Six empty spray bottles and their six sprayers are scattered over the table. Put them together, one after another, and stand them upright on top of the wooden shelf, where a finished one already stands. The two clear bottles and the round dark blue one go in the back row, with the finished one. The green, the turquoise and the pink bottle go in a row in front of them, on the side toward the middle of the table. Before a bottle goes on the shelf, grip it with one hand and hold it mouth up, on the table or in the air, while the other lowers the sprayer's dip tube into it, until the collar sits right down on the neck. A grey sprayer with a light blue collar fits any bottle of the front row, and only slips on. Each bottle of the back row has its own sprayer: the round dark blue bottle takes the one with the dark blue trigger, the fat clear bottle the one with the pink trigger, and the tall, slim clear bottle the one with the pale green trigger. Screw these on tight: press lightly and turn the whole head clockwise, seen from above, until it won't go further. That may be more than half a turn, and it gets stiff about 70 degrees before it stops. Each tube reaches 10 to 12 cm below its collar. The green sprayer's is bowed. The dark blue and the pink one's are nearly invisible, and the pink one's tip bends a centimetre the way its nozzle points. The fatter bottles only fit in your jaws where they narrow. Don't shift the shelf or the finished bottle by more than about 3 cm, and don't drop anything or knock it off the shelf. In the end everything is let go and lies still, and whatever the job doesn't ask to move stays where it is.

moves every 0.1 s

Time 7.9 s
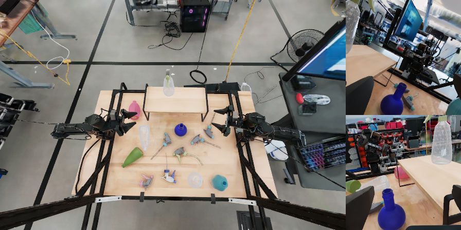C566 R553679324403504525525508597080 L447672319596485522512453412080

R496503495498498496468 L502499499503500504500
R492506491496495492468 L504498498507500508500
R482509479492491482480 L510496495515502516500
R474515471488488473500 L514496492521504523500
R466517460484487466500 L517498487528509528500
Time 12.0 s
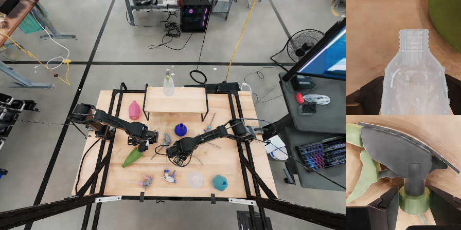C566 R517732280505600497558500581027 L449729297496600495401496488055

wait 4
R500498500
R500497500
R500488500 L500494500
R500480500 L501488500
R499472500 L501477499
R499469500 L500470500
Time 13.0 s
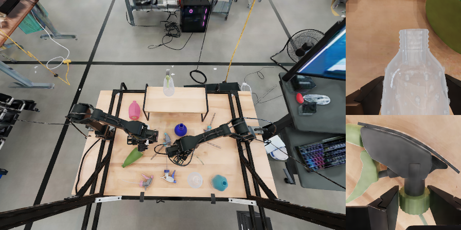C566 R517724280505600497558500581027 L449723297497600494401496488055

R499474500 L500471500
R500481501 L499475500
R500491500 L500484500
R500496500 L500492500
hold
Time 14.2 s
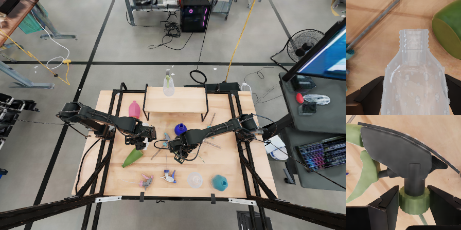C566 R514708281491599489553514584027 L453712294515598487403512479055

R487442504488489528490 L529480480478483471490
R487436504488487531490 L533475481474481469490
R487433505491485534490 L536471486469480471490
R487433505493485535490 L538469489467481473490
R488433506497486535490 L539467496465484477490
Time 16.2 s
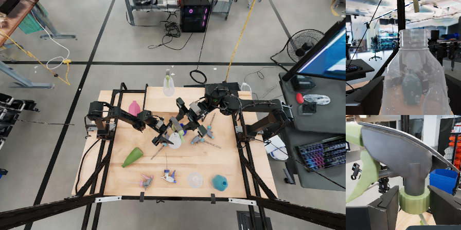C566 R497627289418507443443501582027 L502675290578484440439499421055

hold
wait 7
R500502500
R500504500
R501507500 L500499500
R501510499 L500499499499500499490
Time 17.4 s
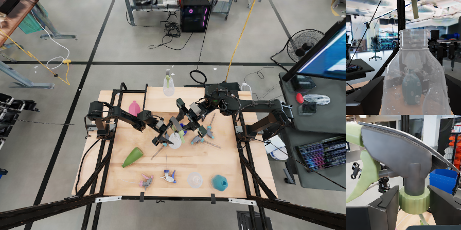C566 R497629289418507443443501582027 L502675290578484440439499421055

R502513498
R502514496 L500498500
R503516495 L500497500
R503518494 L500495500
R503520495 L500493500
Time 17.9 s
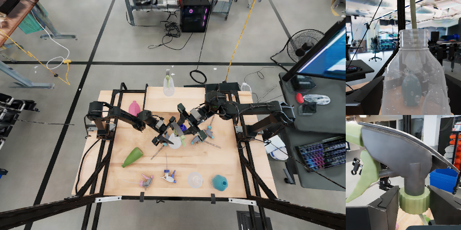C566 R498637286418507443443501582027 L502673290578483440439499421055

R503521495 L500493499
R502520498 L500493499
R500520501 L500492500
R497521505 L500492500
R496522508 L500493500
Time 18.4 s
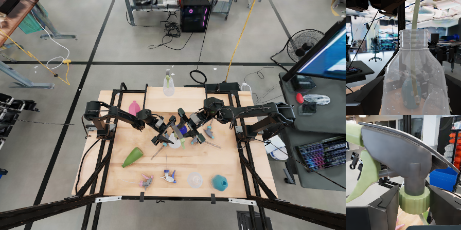C566 R499647287418507444444501583027 L502670289578483440439499421055

R495521509 L500493500
R495520509 L500494500
R497518506 L500496500
R499516503 L500497500
R500512501 L500498500
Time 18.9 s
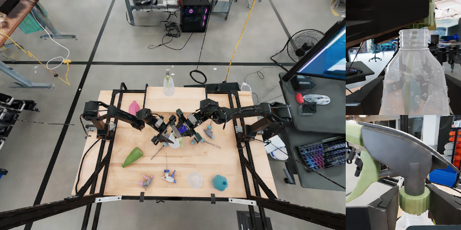C566 R497655290418507443443501582027 L502669289578483440439499421055

R500509501
R500506500
R500502500
hold
hold
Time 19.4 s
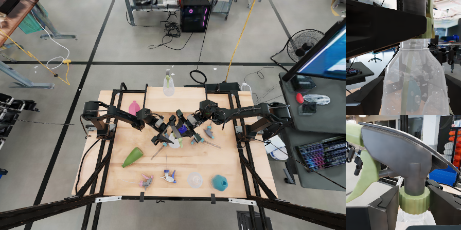C566 R497657290418507443443501582027 L502668289578483440439499421055

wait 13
R500502499
R500505500500499499490
R500507500 L499499500
R500508500
R500508500
R500507499499501500490 L500499500500499499490
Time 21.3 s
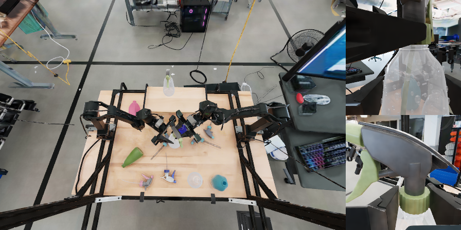C566 R497659290418506443443500582027 L502669289578483440439499421055

R500506500499504499490 L500498500500496499490
R499505500500506499490 L500498500500493499490
R499503500500510499490 L500498501499489499490
R500504501499513499490 L500498501499487499490
R500504501499515499490 L500498502500485500490
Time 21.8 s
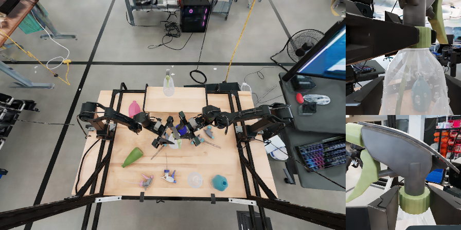C566 R497660290410506457457500590027 L502669289587483454453499412055

R500503502499515499490 L501498502500485500490
R499503501500515499490 L500498501500485500490
R499503502499515499490 L501499501499485500490
R499502502499515499490 L501499502499485499490
R499503503499515498490 L501499503500485499490
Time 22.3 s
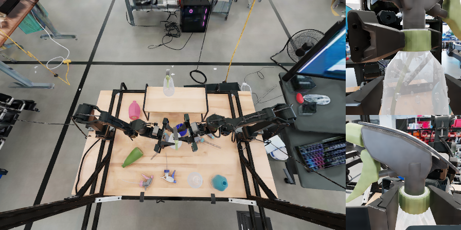C566 R497660290402506480480500598027 L503669290596483477477500403055

R499503502500515499490 L501499503500485500490
R499503502500515499490 L501500502500485500490
R499503502500515499490 L501499503499485500490
R499503502499515499490 L501500503499485500490
R499503502499515499490 L501500503500485500490
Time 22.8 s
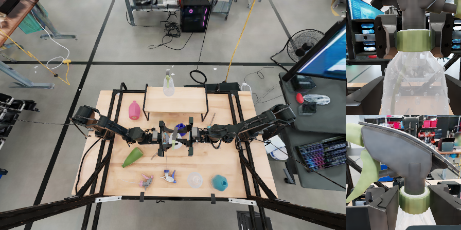C566 R496660291400506506506500600027 L503669290599483502502500400055

R499503502500515499490 L501500503500485500490
R499502502500515499490 L501499502500485500490
R499503502500515499490 L501499502499485500490
R500503503500515499490 L501499503499485500490
R500503503499515500490 L500500503500485500490
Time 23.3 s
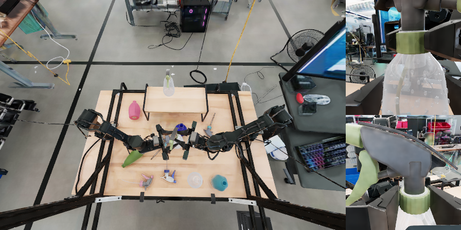C566 R496660291405506531531499595028 L504668291595483526527500404055

R500500500500500500490 L500500500500500500490
R500500500500500500490 L500500500500500500490
hold
R501500498
hold
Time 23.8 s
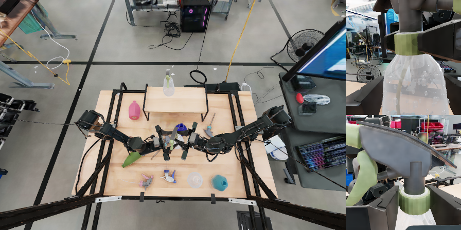C566 R496660292406506534534499594028 L504668291594482529530501405055

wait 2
R500502500
R501500500500499501490 L500500500500501501490
R501498500501498502490 L499499500500502501490
R500495500501497503490 L499499500501503502490
R501493500502497503490 L499499500501504502490
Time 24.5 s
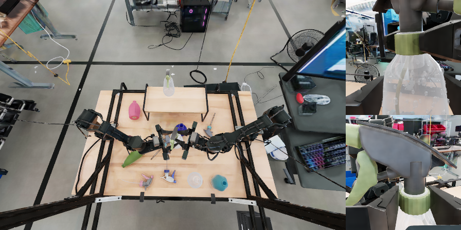C566 R496659292405504532532500595028 L504668291595484526527502404055

R501492501501498502490
R500492500 L499502500500500502490
R500492500500503502490 L500501501500496501490
R500493501500506502490 L500501501500494501490
R501496501500509501490 L500503502500491501490
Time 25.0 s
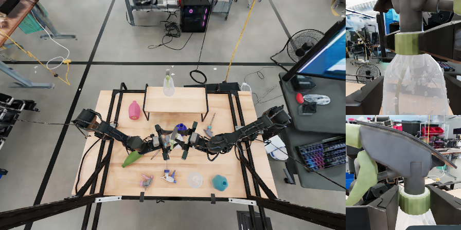C566 R496658292406503535535499594028 L504667291594484529530502405055

R501496502499510501490 L500503502500490501490
R501496502499508501490 L500504502500492501490
R501496502500506501490 L500504503500494501490
R501496501 L500503502500497501490
R500497501 L500503501
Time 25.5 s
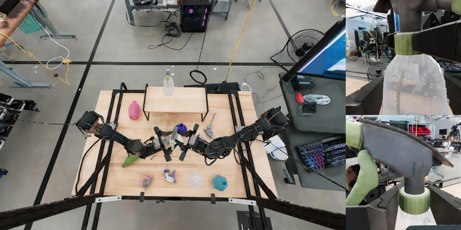C566 R496658292410503544544498590028 L504667291591484538539501408055

R500497501 L500503502
R501496501 L500503502
R501496501 L500503502
R500497500 L500503501
R500497500 L500502501
R500498500 L500502501
R500499500 L500502501
L501503501
R500499500499500500514 L500502501
R500498500499500500514 L500502500
R501499500500500500512 L500503501
R502502499
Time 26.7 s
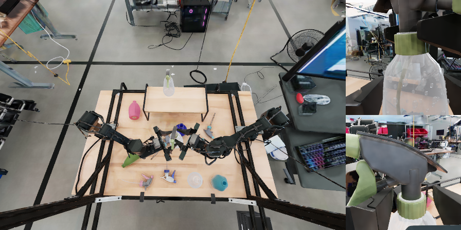C566 R497656293411502545545499589039 L504667292591484539540501408055

R508502494 L497498509500499500490
R514502491 L493495518500497500490
R520504486500496500500 L485490534500495499490
R524505483500493500500 L480485546500493498490
R522511479500482501539 L475484554499491498490
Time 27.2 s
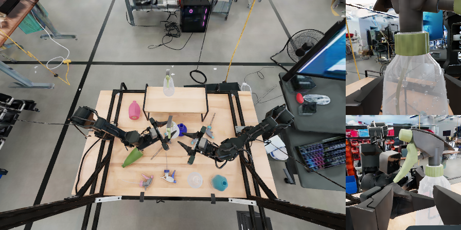C566 R506656287407501538538501593046 L497664308587484547548502412055

R518517476501473502539 L473485556499490498490
R516526470503463502527 L472489559499488498490
R517532464504457502508 L472491559500487498490
R518539461505455501500 L472493560500486499490
R519544459506455499500 L472496560500486500490
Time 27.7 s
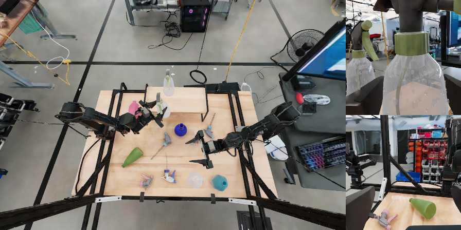C566 R515669271404497471471498596078 L483659338573483566567501426055

R519549463506456497500 L472499560500485501490
R520553466506457496500 L472502559500485502490
R522556471504456495500 L474503552500486502490
R522559476503456494500 L477504545499487502490
R521559488501459494500 L485503530499491501490
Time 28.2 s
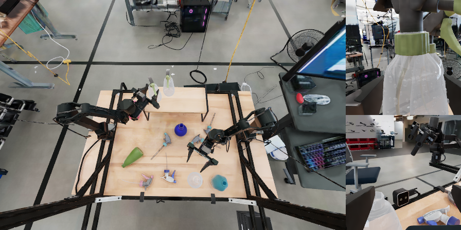C566 R525695257450504413413497550078 L470662365555487582583503444055

R522557495500460495500 L491501518500495500490
R519546503499469497500 L497499506
R515536506498477498500 L499497501
R508520504498489499500
R503509503498496499500 L501498499
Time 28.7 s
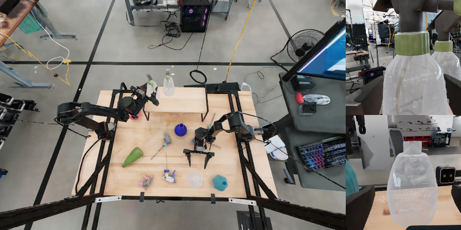C566 R532711258490504401401501510078 L468662368553487584585503447055

R501504501
R501503500 L501498499
R501502500
R501502500 L500498500
R501503500
R501502500
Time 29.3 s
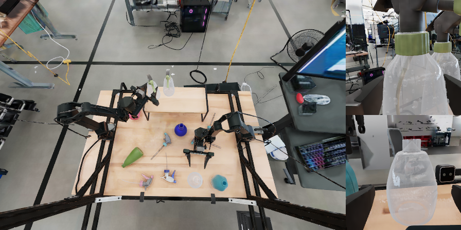C566 R532712258489504401401501511078 L468662368553487584585503447055

hold
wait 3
R499500496500500500500 L500500503
R499499493 L500501506499500501490
R496498485 L500501513
R495499479499501501500 L500502518499500502490
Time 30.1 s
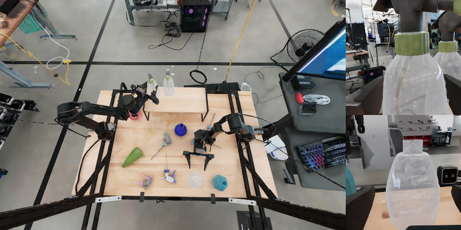C566 R532712254490504401401501510078 L468662371553488584585504447055

R495499471 L500504521498500502490
R495499469 L500505521
R495499471 L500506517499500501490
R496500475 L500506512
R497501482 L501507505
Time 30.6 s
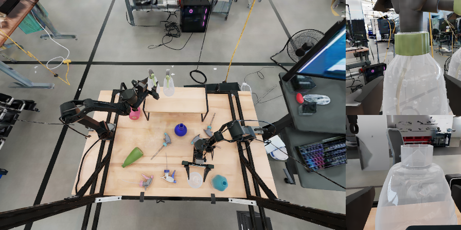C566 R530712240489504401401500511078 L468665380553491584585504447055

R498500488 L501507501
R498500495 L500506499
L500505500
R500501500499500500460 L500503500499500500514
R500500500499500500460 L500502500499500501514
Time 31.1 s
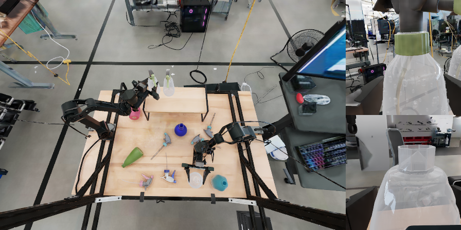C566 R530712238489503401401500511072 L468666380553491584584503447060

R500501500500500499460 L500502500499500501512
R500500500500500500460
R500500500500500500460
hold
hold
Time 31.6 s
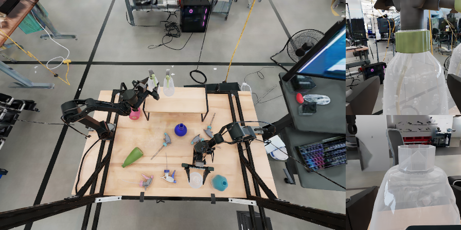C566 R530712238489504401401501511072 L468667380554492584584504447067

hold
L500500499
L496499494
L493499490
R500497500 L489498481
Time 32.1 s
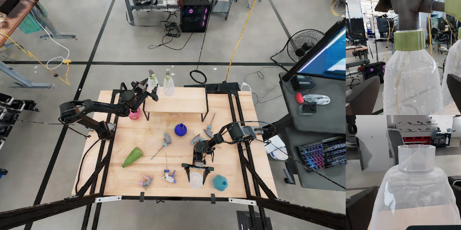C566 R530712238489504401401501511072 L467667377554492584584504446067

R500493500 L485497475
R500486500 L483499467499502500500
R500479500 L484500464498504501500
R500479500 L489506456494513503486
R500482500 L493511449490520504486
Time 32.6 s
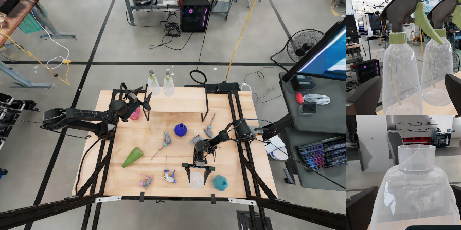C566 R529704238489504401401501511072 L459666358563497578578502437059

R501490500 L497519442486526506491
R500495500 L499523437483529507500
L499525435482530511500
L499526434481530514500
L497524433482528520500
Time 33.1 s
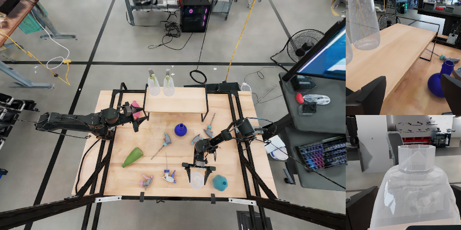C566 R529702238489504401401501511072 L459678326589530535540488409054

L496524434483526524500
L495523434485523530500
L494524435488521534500
L493524435492519538500
L492524436495517540500
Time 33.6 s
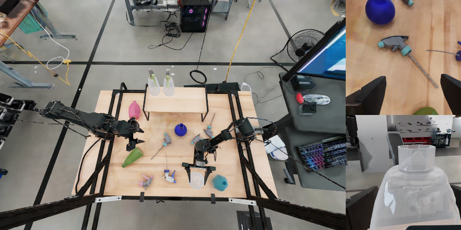C566 R529702238489504401401501511072 L456690293561579493514481403054

L492521436499515538500
L492522436502513536500
L493523437504511533500
L494521437505510529500
L494521437506509524500
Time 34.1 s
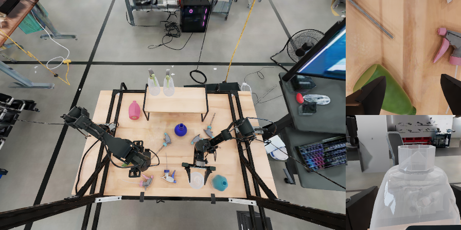C566 R529702238489504401401501511072 L453702261506599490503490401054

L494520437506509520500
L494520443505508515500
L494518449504507511500
L496513464503504506500
L497508477502502504500
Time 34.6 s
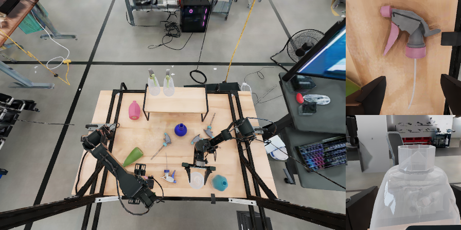C566 R529702238489504401401501511072 L450711237484599499493498400054

L499503491
L500500497
hold
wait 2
R498498504500505501490 L500503499
R494495507500510501490 L500507499
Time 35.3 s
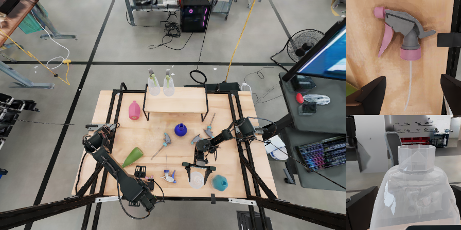C566 R529702239485504401401501515072 L450712236483599499493498400054

R487490517501522503490 L501517499
R481486525502532505490 L501524499
R475483536502541506490 L500529499
R472479543502545508490 L500531499
R472477548502547509490 L500528500
